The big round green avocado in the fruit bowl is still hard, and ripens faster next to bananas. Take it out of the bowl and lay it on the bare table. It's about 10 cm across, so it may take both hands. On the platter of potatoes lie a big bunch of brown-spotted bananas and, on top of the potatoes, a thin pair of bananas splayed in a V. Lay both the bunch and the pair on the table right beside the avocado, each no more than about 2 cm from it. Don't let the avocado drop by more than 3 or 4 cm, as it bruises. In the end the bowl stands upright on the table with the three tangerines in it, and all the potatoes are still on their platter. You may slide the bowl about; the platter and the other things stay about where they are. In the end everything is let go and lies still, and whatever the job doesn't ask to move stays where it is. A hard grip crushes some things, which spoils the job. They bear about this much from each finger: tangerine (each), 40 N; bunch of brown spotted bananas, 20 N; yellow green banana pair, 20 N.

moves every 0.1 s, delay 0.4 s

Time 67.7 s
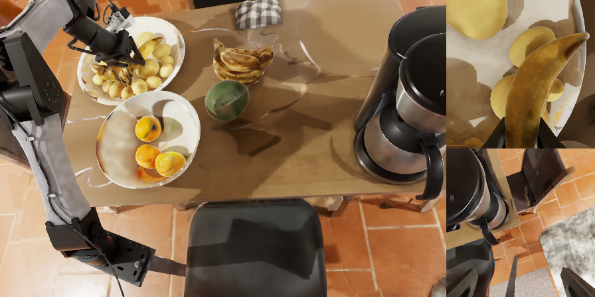C564 R588593283515587546595500468092 L418658394540591509591463480029

L501485502
L501484502
L501484502
L501488501
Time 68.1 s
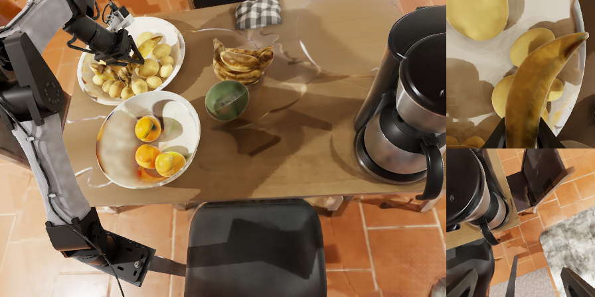C564 R588593283515587546595500468092 L418656394539591509591463480029

L501491501
L501493501
L501494501
L501494501
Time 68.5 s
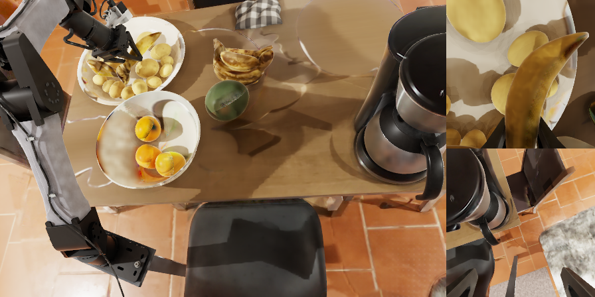C564 R588593283515587546595500468092 L418653395539591510591463480029

L501494501
L501494501
L501495501
L501497501
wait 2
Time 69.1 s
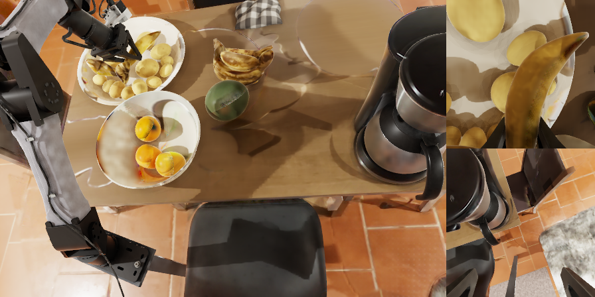C564 R588593283515587546595500468092 L418652394539591510591463480029

hold
hold
hold
hold
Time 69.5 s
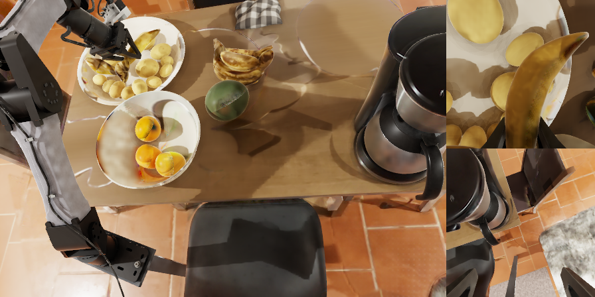C564 R588593283515587546595500468092 L418651395540591510591463480029

hold
L502493495
L503484491
L511475481
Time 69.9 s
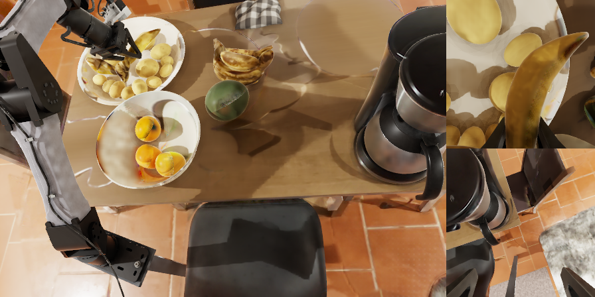C564 R588593283515587546595500468092 L418651395541591510590462480029

L520472474501500501500
L529478468499501502500
L534487468498501503500
L533497469497501504500
L519506478496499504500
L517507479496498505500
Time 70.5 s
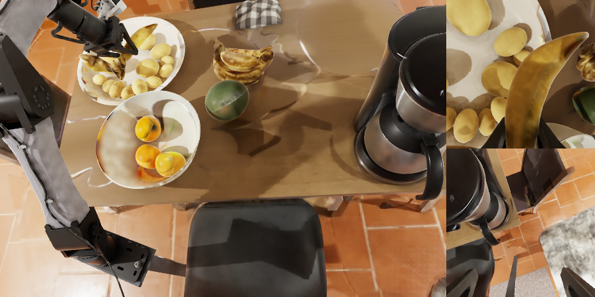C564 R588593283515587546595500468092 L423639388541590513590463478029

L519507477496498505500
L527505471496499506500
L523504477497500505500
L522505478498499505500
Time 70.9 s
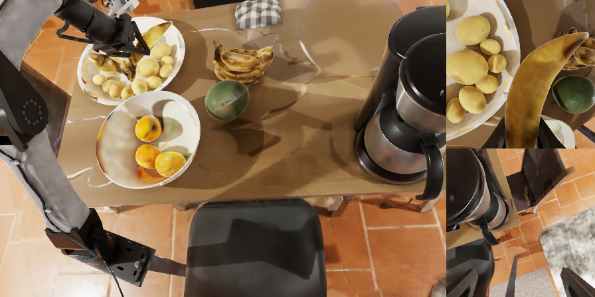C564 R588593283515587546595500468092 L433635381541590513590463476029

L522509477497498506500
L527510473496499507500
L522510479497499506500
L521510480498498507500
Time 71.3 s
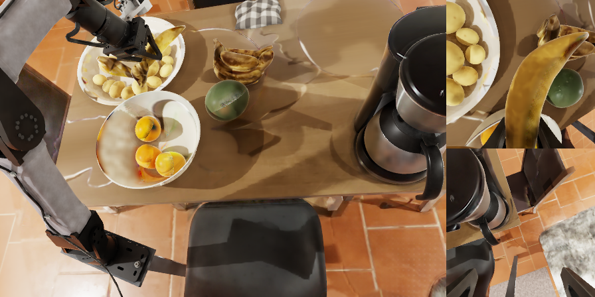C564 R588593283515587546595500468092 L442631373540591512590464474029

L521512479497497507500
L527512475497498508500
L521512481498498507500
L520513482498498507500
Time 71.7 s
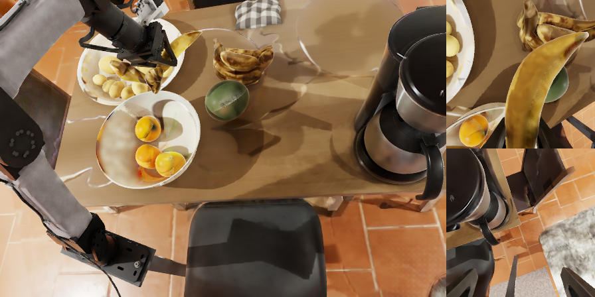C564 R588593283515587546595500468092 L452630366538592511590466473029

L521514482498497508500
L527515478498498508500
L521515482499498508500
L520516484500497508500
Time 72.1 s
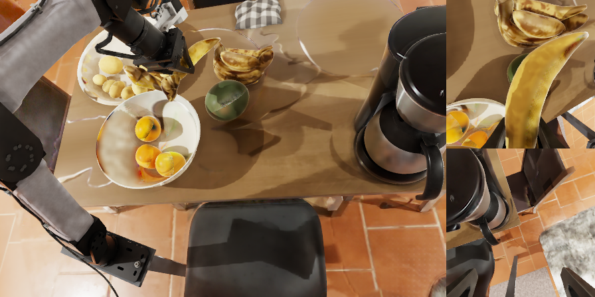C564 R588593283515587546595500468092 L462629359536593509590468472029

L522517484500497508500
L527518480500498508500
L521518485499498508500
L521521488500497508500
